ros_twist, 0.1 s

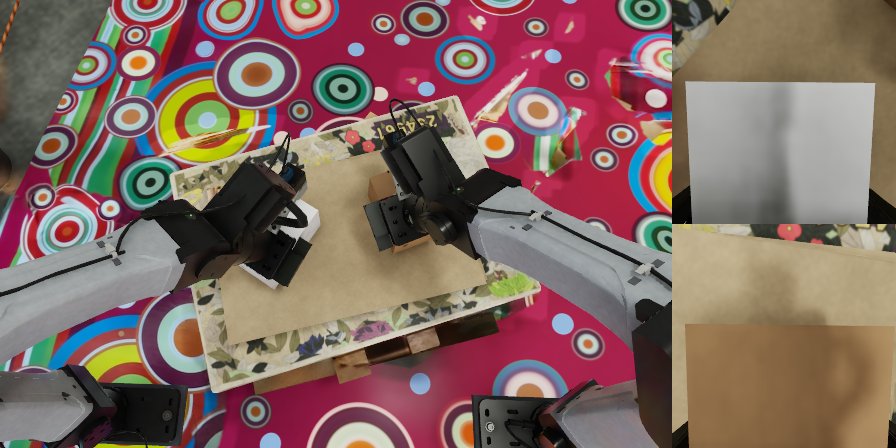R 302 -110 256, 34 14 -93, 40 -92 1, 92. L 254 89 254, 31 -20 -93, -52 -85 0, 91. Camera 50 -21 938, 32 2 -95, 3 -100 -2

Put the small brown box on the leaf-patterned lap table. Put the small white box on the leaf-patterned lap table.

right_twist: {linear: {x: -0.009, y: -0.005, z: 0.061}, angular: {x: 0.03, y: -0.05, z: 0.01}}
right_gripper: {position: 0.092}
left_twist: {linear: {x: -0.019, y: 0.014, z: 0.055}, angular: {x: 0.00, y: 0.00, z: 0.00}}
left_gripper: {position: 0.092}
